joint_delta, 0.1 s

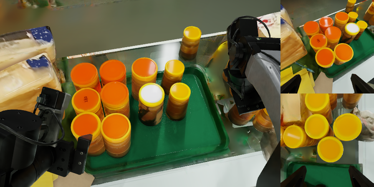R joints -13 90 74 -59 23 76, 307 -366 144, 13 -43 -89, -99 0 -14, 80. L joints -37 51 57 -47 -6 -6, 235 84 242, 66 -35 -66, -47 -88 0, 92. Camera 1 -24 728, 52 -10 -85, -18 -98 0

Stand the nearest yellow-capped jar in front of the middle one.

R494500485518518489501 L500500500500500500501
